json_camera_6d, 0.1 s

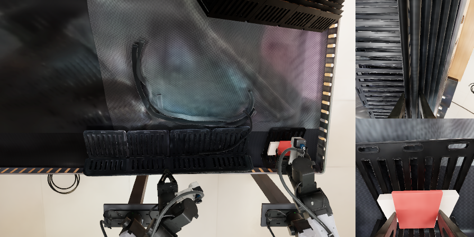R 393 120 1117, -1 -56 83, 100 1 2, 55. L -36 191 1052, -4 -69 72, -2 72 69, 17. Camera 1126, 1 18 -98
{"right": {"position": [0.393, 0.120, 1.117], "rotation": [0.017, -0.828, -0.560, 1.000, 0.008, 0.018], "gripper": 0.055}, "left": {"position": [-0.036, 0.191, 1.052], "rotation": [0.999, -0.016, 0.041, -0.016, 0.724, 0.689], "gripper": 0.017}}

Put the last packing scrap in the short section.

{"right": {"position": [0.393, 0.120, 1.117], "rotation": [0.017, -0.829, -0.560, 1.000, 0.008, 0.018], "gripper": 0.019}, "left": {"position": [-0.036, 0.191, 1.052], "rotation": [0.999, -0.016, 0.040, -0.016, 0.724, 0.689], "gripper": 0.000}}
